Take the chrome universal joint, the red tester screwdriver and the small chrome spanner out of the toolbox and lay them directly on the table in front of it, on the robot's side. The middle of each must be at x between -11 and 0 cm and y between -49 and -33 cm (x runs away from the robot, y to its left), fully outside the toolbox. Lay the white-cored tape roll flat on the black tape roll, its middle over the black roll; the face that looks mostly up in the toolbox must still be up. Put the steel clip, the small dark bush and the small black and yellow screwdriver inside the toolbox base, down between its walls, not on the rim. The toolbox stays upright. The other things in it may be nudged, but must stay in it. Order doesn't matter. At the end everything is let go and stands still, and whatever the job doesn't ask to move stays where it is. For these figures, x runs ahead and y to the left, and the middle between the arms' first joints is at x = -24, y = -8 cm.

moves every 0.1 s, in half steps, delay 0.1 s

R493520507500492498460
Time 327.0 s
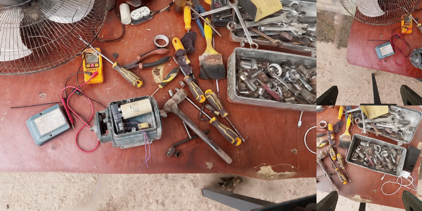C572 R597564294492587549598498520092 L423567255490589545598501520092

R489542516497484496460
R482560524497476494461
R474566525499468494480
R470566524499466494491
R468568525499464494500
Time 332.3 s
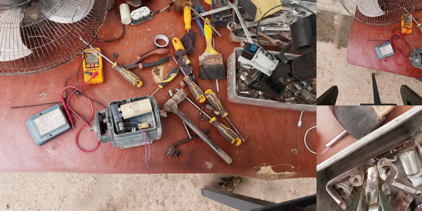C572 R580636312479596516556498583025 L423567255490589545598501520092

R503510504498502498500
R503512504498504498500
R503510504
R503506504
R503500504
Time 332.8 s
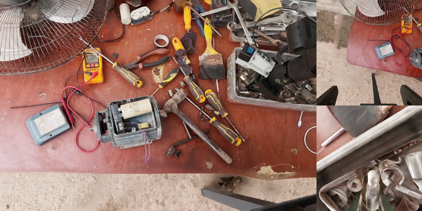C572 R580638312479597514556500583025 L423567255490589545598501520092

hold
hold
R502500502498502500492
R502500502498502500492
R502498502500502500486
R503498504500502500488
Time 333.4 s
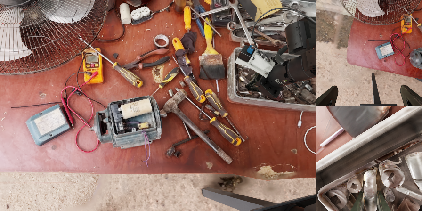C572 R580638312479597514556500583019 L423567255490589545598501520092

R503498504500502500488
R503498504500502500492
R501498504500500500492
R501498504500500500492
R501498504
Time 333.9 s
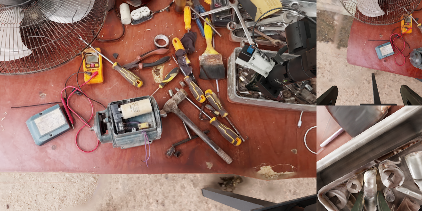C572 R580638312479597514557500582018 L423567255490589545598501520092

R501498504
hold
hold
hold
hold
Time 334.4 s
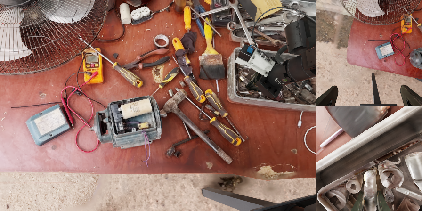C572 R580638312479597514557500582018 L423567255490589545598501520092

hold
R500476500506500501490
R498454502510500500490
R498430500516500501490
R499404506525500501490
R502382498524500499490
R505376483516500497490
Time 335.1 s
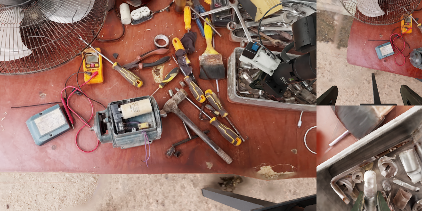C572 R581630311479596517557498582018 L423567255490589545598501520092

R507402462511500494490
R508430447513500493490
R509454429509498492490
R510478435503500493490
R511492431500500492490
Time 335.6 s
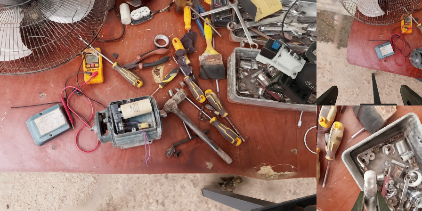C572 R582616301481596520556494583018 L423567255490589545598501520092

R513498420500500492490
R514498404500500490490
R512494424502500491490
R512500426500502492490
R515506418498502492490
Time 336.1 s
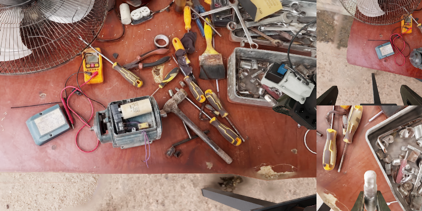C572 R583615287485597519555492583018 L423567255490589545598501520092

R516510403498502490490
R512506426503502493490
R512526437502502491490
R514550436498502490490
R514558438496502491490
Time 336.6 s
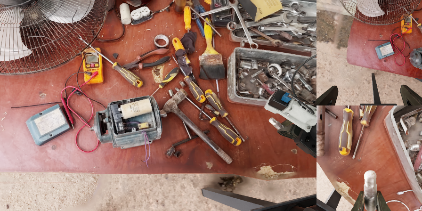C572 R585619271488598516554493584018 L423567255490589545598501520092

R513564453500502490490
R512566465502502491490
R512566467500502492490
R512544475501502494490
R509536484497502493490
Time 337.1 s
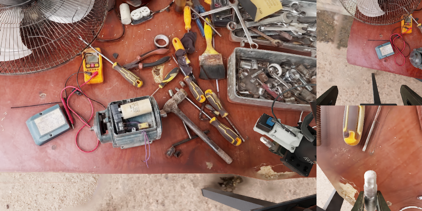C572 R586630265492599514553492584018 L423567255490589545598501520092

R508536490493502493490
R508542488488502492490
R509538484488502492490
R509530486493502493490
R508528488493500493490
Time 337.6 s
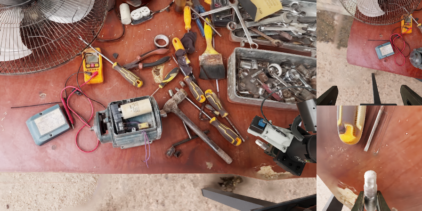C572 R586636264494600508554496584018 L423567255490589545598501520092

R508528486493500493490
R508528486493500493490
R508528488493500493490
R508526488493500493490
R508520488495500495490
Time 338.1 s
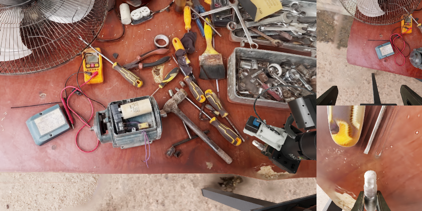C572 R586640264496600502554501584018 L423567255490589545598501520092

R506512491
R506508491
R506508491
R506508491
R506508491
R507506493
